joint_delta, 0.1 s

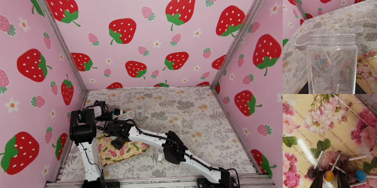R joints 66 155 144 -59 0 7, 246 235 22, 15 30 -94, 85 -52 -4, 24. L joints 6 124 76 -39 73 104, 397 186 91, 12 -95 -28, -96 -3 -29, 54. Camera -104 77 866, 68 0 -74, -3 -100 -2

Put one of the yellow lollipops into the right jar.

R501501503496501501499 L500500500500500500460
